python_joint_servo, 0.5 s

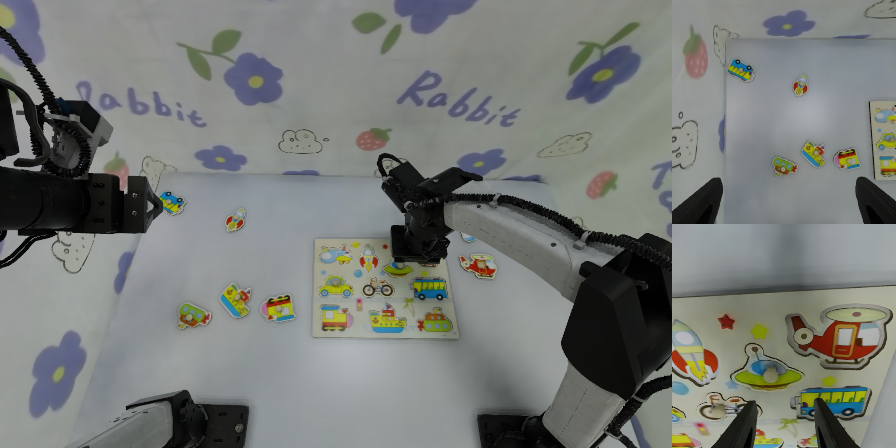R joints 33 116 90 -64 0 33, 318 -99 53, -1 0 -100, 0 -100 0, 40. L joints 12 76 98 -83 6 11, 277 353 311, 50 0 -87, 0 -100 0, 94. Camera 56 50 678, 48 1 -88, 3 -100 0
right.servo_j([0.578, 2.031, 1.563, -1.112, -0.005, 0.584])
right.gripper.move(0.040)
left.servo_j([0.217, 1.330, 1.718, -1.448, 0.108, 0.191])
left.gripper.move(0.094)

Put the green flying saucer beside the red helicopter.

right.servo_j([0.595, 2.039, 1.559, -1.101, -0.003, 0.593])
right.gripper.move(0.041)
